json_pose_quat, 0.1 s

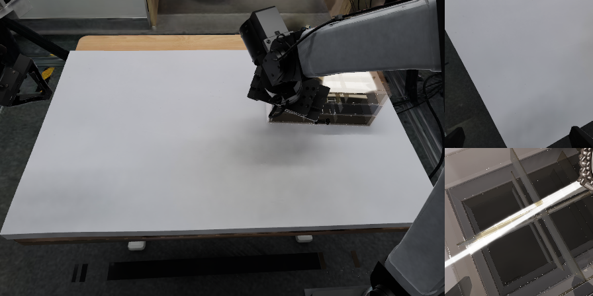R 395 -235 71, 51 -33 -79, -50 -87 3, 94. L 303 208 213, 42 -24 -88, -50 -87 0, 95. Camera -51 -58 534, 57 -5 -82, -6 -100 3
{"right": {"position": [0.395, -0.235, 0.071], "rotation": [0.099, 0.916, -0.240, 0.307], "gripper": 0.094}, "left": {"position": [0.303, 0.208, 0.213], "rotation": [0.065, 0.936, -0.250, 0.241], "gripper": 0.095}}

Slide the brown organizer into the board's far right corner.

{"right": {"position": [0.430, -0.264, 0.084], "rotation": [0.105, 0.903, -0.248, 0.336], "gripper": 0.095}, "left": {"rotation": [0.065, 0.935, -0.250, 0.242]}}
